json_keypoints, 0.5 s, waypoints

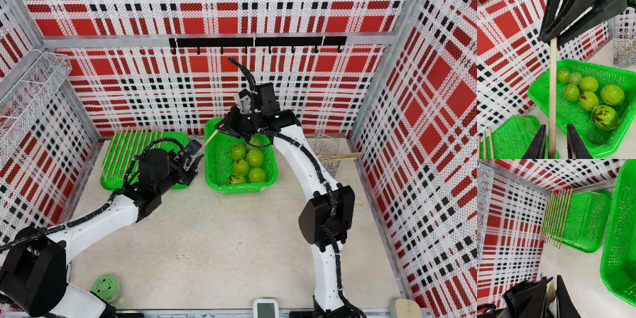R 483 -10 322, 37 80 -47, 20 -56 -80, 8. L 424 60 263, 83 -50 -25, -56 -73 -39, 20. Camera -125 -70 903, 64 0 -77, -1 -100 -1
{"right": {"points": [438.1, -106.4, 378.5, 480.1, -2.2, 333.8, 485.8, -18.2, 311.0]}, "left": {"points": [325.2, 120.3, 293.1, 413.2, 45.2, 255.3, 435.7, 74.5, 270.9]}}

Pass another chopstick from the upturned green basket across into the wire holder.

{"right": {"points": [428.5, -143.4, 397.4, 478.5, -47.2, 345.0, 483.6, -59.9, 330.4]}, "left": {"points": [326.3, 140.3, 310.0, 417.2, 75.2, 262.0, 437.8, 107.6, 273.8]}}
